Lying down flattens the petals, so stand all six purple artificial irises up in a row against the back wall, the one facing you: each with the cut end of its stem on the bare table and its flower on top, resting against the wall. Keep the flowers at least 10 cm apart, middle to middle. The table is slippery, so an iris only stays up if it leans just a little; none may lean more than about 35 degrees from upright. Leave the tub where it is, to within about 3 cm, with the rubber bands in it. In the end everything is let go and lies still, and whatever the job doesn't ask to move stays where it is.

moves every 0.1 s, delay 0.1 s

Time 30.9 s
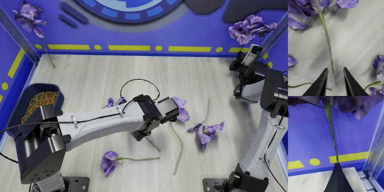C560 R618652401512501599599510488002 L494660307487596523571493570038

L498500499
L498500499
L498500499
L498500499
L498500499
L498500499
L498500499
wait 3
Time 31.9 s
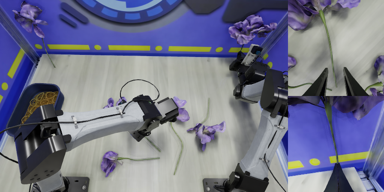C560 R618652401512501599599510488002 L494661307486596523571493570038

hold
R500503502 L498505500500500502500
R500507504 L497511499499500503500
R500509505 L496516499498500505500
R500508505 L496519499497500506500
R499505505501500501498 L497518499498500505500
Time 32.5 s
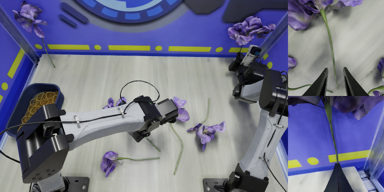C560 R618654402512502599599510488002 L493663307484596522571496570038

R498506504 L498514499498500504500
R498507502 L499510500
R497507501 L499508500
R497507500 L500505500
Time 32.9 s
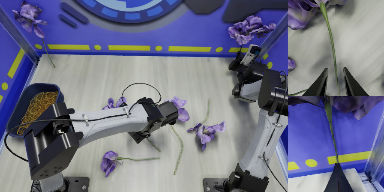C560 R619654403512500599599510488002 L492666306481596520571500570038

R496507500 L500505500
R496507500 L500505501500500501462
R496507500 L500504500500500501462
R496507500 L500504500500500501487
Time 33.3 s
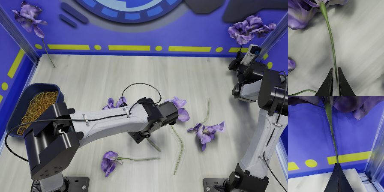C560 R619654404512500599599510488002 L492666306481596520571500571007

R496507500 L500504500
R496507500 L500500500
R496507499 L500496501
R496507499 L502487501
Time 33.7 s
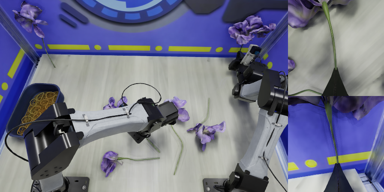C560 R619654404512500599599510488002 L492666306481596520571500571000

R496507499 L502480502
R497507499 L506478504
R497507499 L510477506503500496500
R497507499 L509476506503500496500
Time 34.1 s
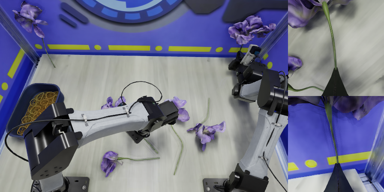C560 R619654404513500599599510487002 L490664305477596518571504571000

R497506499 L509476506503500495500
R497506499 L510476506503500495500
R497506499 L509476505503500495500
R497506499 L509475505503500495500
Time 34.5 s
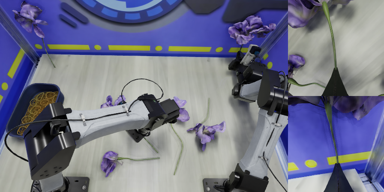C560 R619654404513500599599510487002 L490661305476596517571505571000

R497506499 L508475505503500495500
R497506499 L509477505504500494500
R497506499 L509480505504500494500
R497506499 L508483505503500495500
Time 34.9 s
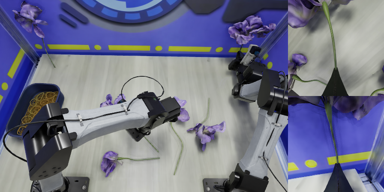C560 R619654404513500599599510487002 L491658305476596517571505571000

R497506499 L508484505503500495500
R498506499 L508484505503500495500
R498506499 L508485505503500495500
R499505499 L508485505503500495500
R499505499 L508484505503500495500
R499506499 L508485505503500495500
R499505499 L508485505503500495500
R499505499 L508485505503500495500
R499505499 L508485505503500495500
R499505499 L508485505503500495500
R499505499 L506487504503500496500
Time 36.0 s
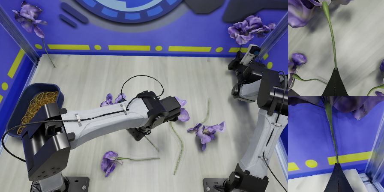C560 R618654404513500599599510488002 L491657306478596518571503571000

R499505499 L503491502
R499505499 L501496501
R499505499
R499505499
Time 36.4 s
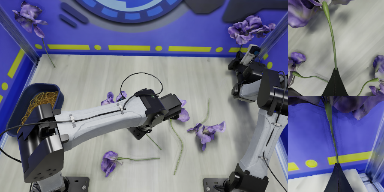C560 R618654404513500599599510488002 L493655306481596520570499571000

R500502500 L494490511503503501500
R500500502 L487482522505505502500
R499499503 L487481523506505502500
R500498502 L482482532511508504500
R499497502 L477486538516512507500
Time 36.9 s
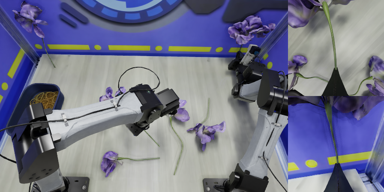C560 R618654404513500599599510488002 L491650310482596523572497569000

R499497502 L479492530513511508500
R499497502499500500518 L472496530514512511500
R499497502499500500518 L471498533516513513500
R500495502500500500526 L466497538518515514500
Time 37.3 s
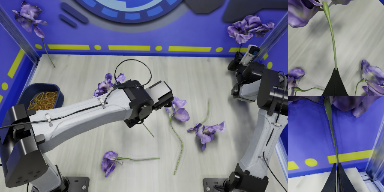C560 R617658404512504599599511488013 L487646319485591539579487560000

R505477502505501498515 L464494539520516516500
R508468499507501497511 L463494538520516517500
R507467496507501497500 L462495537519516519500
R507464491508501497500 L462497536518516521500
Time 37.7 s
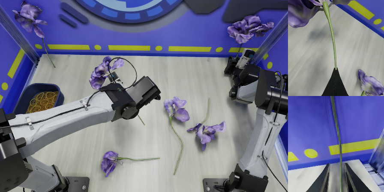C560 R616664403511510599599512488036 L481643332489578561587477545000

R508456489509501497500 L462499535518516522500
R509452485509502497500 L462501533517516523500
R508450482509502497500 L462503531515515524500
R506446476510501496500 L465505530514515524500
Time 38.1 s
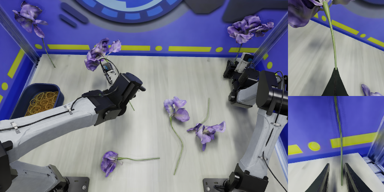C560 R614666397511512599598512488037 L474639346494559581593474526000

R505442472511501496500 L468507530514516523500
R500436471511499494500 L473511525511516522500
R495431472511498493500 L479515521508516521500
R492428476511497492500 L486517518505515519500
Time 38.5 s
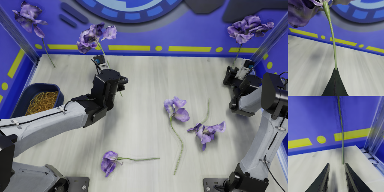C560 R610664386509515598599513489037 L465634358497537593598481511000

R488429477510494489500 L489522518504514517500
R484434477508491487500 L490527519504514516500
R481438476507489486500 L491529520504514516500
R478440476506487485500 L492530522504514516500
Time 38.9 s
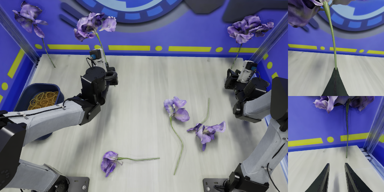C560 R604656376502518598599510496037 L460631366503523597599490499000

R475442476506485485500 L493529523505515515500
R478444481507486485500 L495529520504514514500
R476446481508485485500 L497528524504514512500
R473449478507484484500 L499524530505513511500
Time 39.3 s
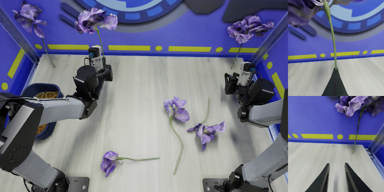C560 R596651367490526596600503510037 L456633375511513599599500489000

R475450480507485485500 L499520532505512509500
R474449480508485484500 L501516530503509507500
R473452478508484484500 L503515528501507506500
R475455480509485485500 L503514524501505504500
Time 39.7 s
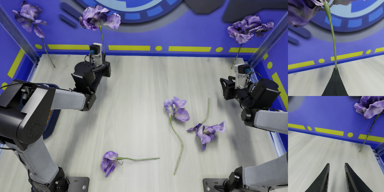C560 R586648358478535591597497525037 L455636385519508598598506481000

R475455480509485485500 L501516520500504504500
R473459478507484486500 L499519517498503503500
R475459480509485486500 L499517515498502503500
R475459481510485486500 L498516510498501503500
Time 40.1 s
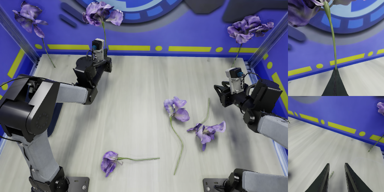C560 R576646348466544583591492541037 L456636391522506597597508478000

R473462479508485486500 L498517506498501503500
R476462483509486487500 L497518504497501503500
R477459485511486487500 L497518503497501503500
R476459485510485487500 L497517503497501502500
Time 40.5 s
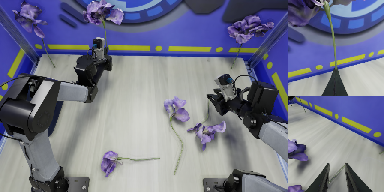C560 R566646338457554572582489556037 L457636392522506597597508478000

R479457490512487488500 L497517503498501502500
R480456492513487488500 L497516503498501502500
R478460489512487488500 L497517503498501502500
R480461491512488489500 L497517503498501502500
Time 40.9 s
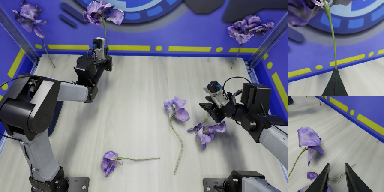C560 R556646328450563560570488571037 L457636392522506597597508477000

R479462492512488490500 L497517503498501502500
R478464491511488490500 L496516503498501502500
R479466492511489491500 L496516503498501502500
R479467492511489492500 L497513503498500502500
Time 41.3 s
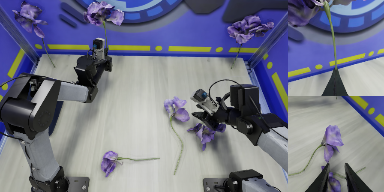C560 R547646319448572546555487582037 L456637392522507597597508477000

R477469491510489492500 L499510502
R478469493510490494500 L499509502
R476470494509490495500 L499509502
R474473492508490495500 L499509502
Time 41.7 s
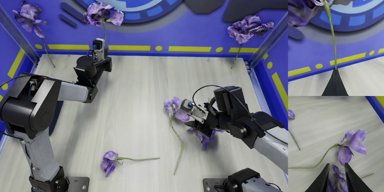C560 R538647310449579534540487591037 L456638392522507597597508477000

R475475494507491496500 L499509502
R475478494506492496500 L499509502
R472480493505491497500 L499508501
R473479494505492498500 L499505501
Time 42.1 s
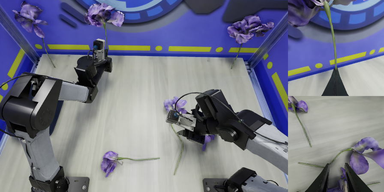C560 R530650301453586521523489597037 L456640393522508597597509477000

R471481494505492499500
R468482494504491499500
R469483495503492500500
R468486494503493501500
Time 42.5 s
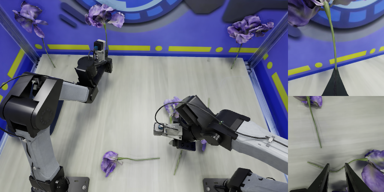C560 R522653293460591509508494599037 L456640393522509597597509477000

R465487493504493502500
R462489491503493502500
R469484500505497505500
R468486502505498507500
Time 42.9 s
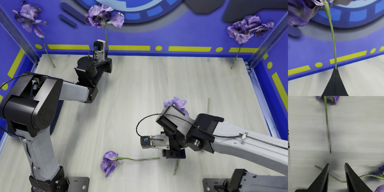C560 R515659285468595499496500600037 L456641393522509597597509477000

R466487502506499508500
R464490499505499507500
R471484504505501508500
R473482508506502509500
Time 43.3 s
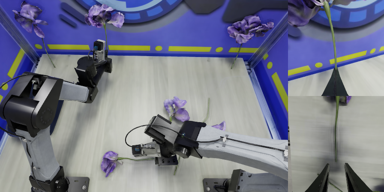C560 R509664280471596495492502600037 L456640393522509597597509477000

R472482511507502510500
R472484510506502510500
R474484510506502510500
R476482510506502510500
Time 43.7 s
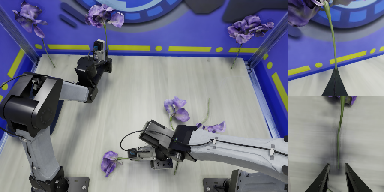C560 R506667279471596496492502600037 L456640393522509597597509477000

R478482510506502509500
R480484511505502509500
R480485512505502509500
R481485512505501509500
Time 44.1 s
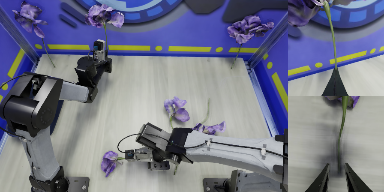C560 R504669278471596497492501600037 L456640393522509597597509477000

R483484511505501509500
R485482511505501509500
R486481511505501508500
R487481510505501508500
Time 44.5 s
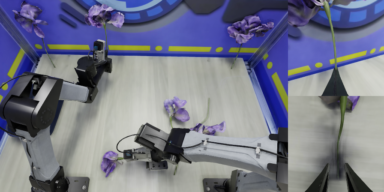C560 R502670279470595497492501600037 L456640393522509597597509477000

R487481510505501508500
R487481510505501508500
R487481511505501508500
R487480511505501508500
R489481509504501507500
R489481509504501507500
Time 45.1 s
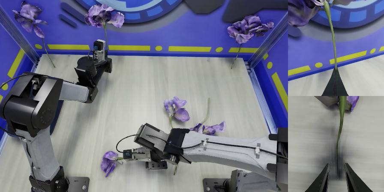C560 R502670279469595498492500600037 L456640393522509597597509477000

R489481509504501507500
R489481509504501507500
R489481509504501507500
R489481509504501507500
R489482508503501507500
R491484507503501506500
R493489505502501504500
R495493505501501503500
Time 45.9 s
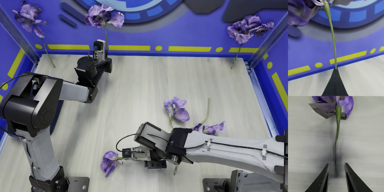C560 R500667280466594500492497600037 L456640393522509597597509477000

R496493505
R496494504
R496494503
R496494503
R496494503
R496494504
R496494504
R496494504
R498501502500500500500 L500503502
R500508501499500497500 L500507504
R501513500498500496500 L501509505499500499500
R503518500497500494500 L500509505
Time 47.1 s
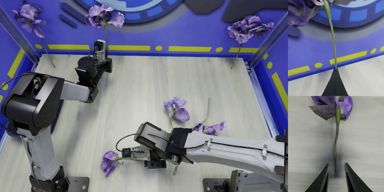C560 R500667280466594500493497600037 L456642394522508597597509477000

R504517500497500494500 L501506505
R503514500498500495500 L500505505
R501509500499500497500 L501505503
R500506501 L500505501
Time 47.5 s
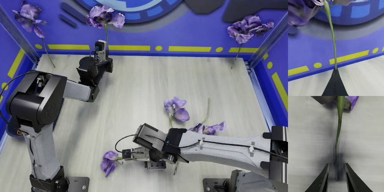C560 R501671279470595498492500600037 L456643395522508597597509477000

R500505501 L500505500
R500505501 L500505500
R500504501499500498462 L500505500
R500504502499500498462 L500505499
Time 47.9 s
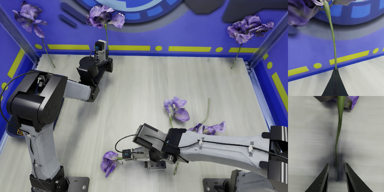C560 R501671279470595498492500600025 L456643396522508597597509477000

R500504502499500499487 L500505499
R501505500 L500505499
R500498501500500500500 L500505499
R499491501500500501500 L500505499
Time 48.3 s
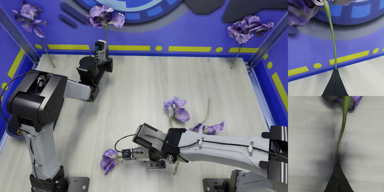C560 R501671280470595498493500600002 L456643396522508597597509477000

R499482501 L501504499
R498475502 L500504499
R495475503501500503499 L500504499
R495479503 L500504499
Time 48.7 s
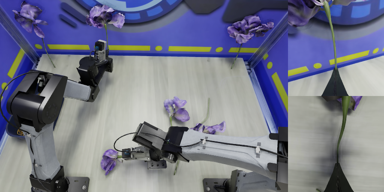C560 R501667279471596498493500600002 L456643396522508597597509477000

R498483501 L500504499
R499485501 L500504499
R498485502 L500504499
R498485502 L501504499
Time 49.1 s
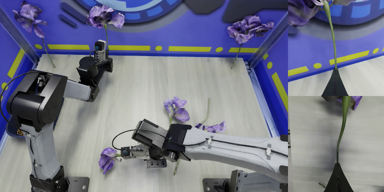C560 R501663280470595498493500600002 L456643396522508597597509477000

R498486501 L501504499
R498486502 L501504499
R498488502 L501504499
R499491501 L501504499
